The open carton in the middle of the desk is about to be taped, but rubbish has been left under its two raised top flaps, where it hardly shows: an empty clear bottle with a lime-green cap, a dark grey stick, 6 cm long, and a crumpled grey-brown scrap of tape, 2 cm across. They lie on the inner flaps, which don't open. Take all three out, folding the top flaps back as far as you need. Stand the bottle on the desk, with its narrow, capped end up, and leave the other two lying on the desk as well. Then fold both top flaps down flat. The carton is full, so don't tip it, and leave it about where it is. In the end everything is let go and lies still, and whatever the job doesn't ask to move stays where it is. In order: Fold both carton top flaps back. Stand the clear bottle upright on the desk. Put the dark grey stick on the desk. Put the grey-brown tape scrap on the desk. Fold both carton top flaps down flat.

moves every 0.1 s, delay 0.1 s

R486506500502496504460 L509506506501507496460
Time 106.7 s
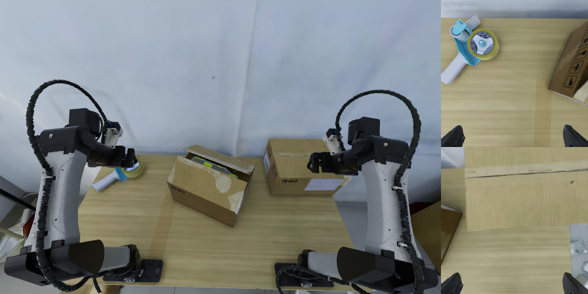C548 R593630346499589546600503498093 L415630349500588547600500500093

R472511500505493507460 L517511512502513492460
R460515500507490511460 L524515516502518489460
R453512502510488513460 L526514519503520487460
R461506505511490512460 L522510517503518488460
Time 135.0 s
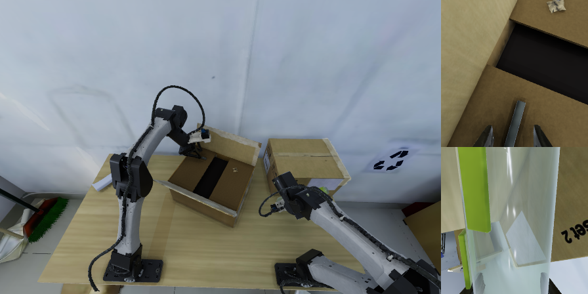C548 R589666335559565549465466587053 L482657383561579499498500400039

R516496499498497470490
R514495500498496470490
R513495500498496469490
R511495500498496469490
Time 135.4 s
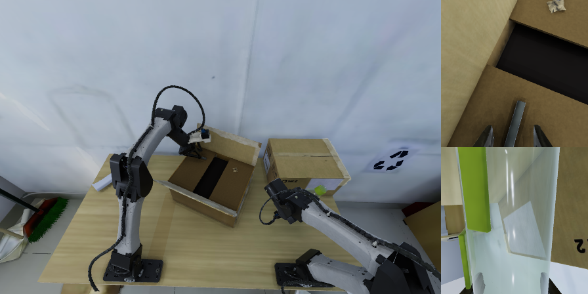C548 R592668335571549550452482586053 L482657383561579499498500400039

R511495500498496469490
R510499500500497474490
R509501500501497479490
R506501500502498485490
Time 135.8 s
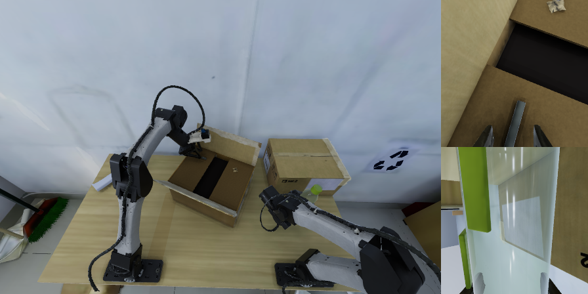C548 R594670335579533552445497584053 L482657383561579499498500400039

R504500501502499490490
R503501501502500493490
R504503499502500494490
R505505497501501494490
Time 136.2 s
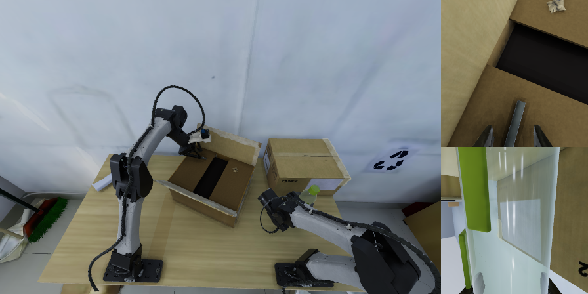C548 R594671336580527554444499583053 L482657383561579499498500400039

R505505497501501495490
R504504497501501495490
R505501496502501495490
R505499496501501495490
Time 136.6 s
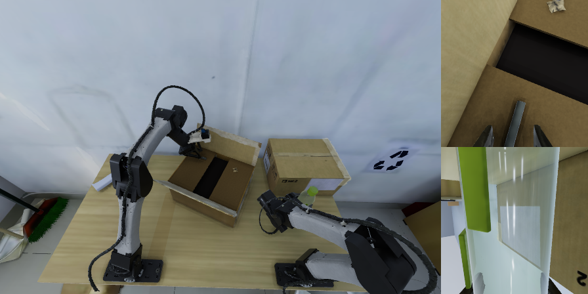C548 R594674337580527554444500583053 L482657383561579499498500400039

R505497496502501496490
R505497496501501496490
R505497496501501495490
R505497496501501495490
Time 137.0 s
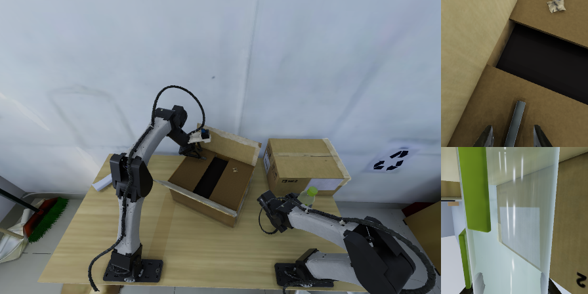C548 R594675337580527554444500583053 L482657383561579499498500400039

R504497496501501496490
R503497497
R502498498
R502500498
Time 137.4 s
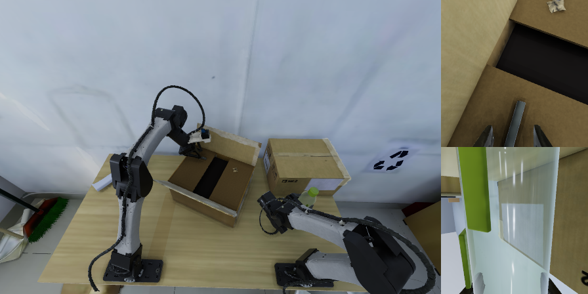C548 R595674336581523554444500583053 L482657383561579499498500400039

R501500499
hold
hold
hold
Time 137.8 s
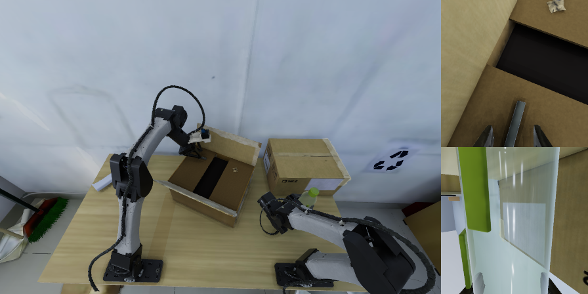C548 R595674336581522554445501583053 L482657383561579499498500400039

hold
R500501500 L500505500
L500509500
R500502500 L501510501
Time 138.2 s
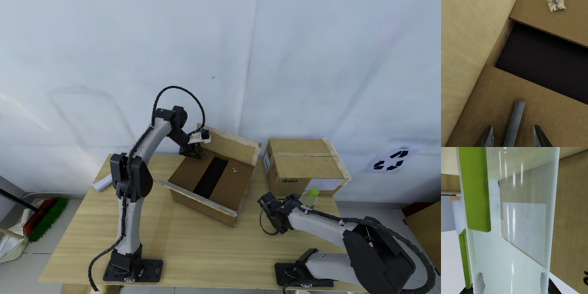C548 R595674336581522554445501583053 L482659382561580498498499400039

L501505503
R500502500 L502499504504500498500
R500502500 L501502503503500499500
R499503500 L501505503
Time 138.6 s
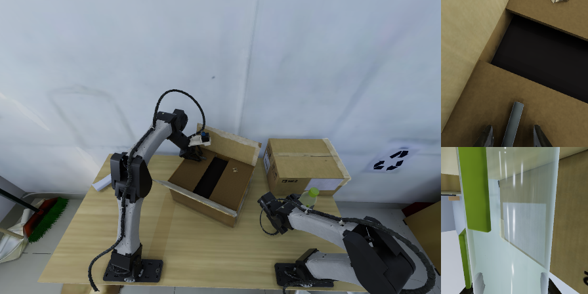C548 R595674336581522554445501583053 L482662382561579497498498400039

R499503500 L500507503
R500502500 L500509503
R500501500 L500509503
L499509502
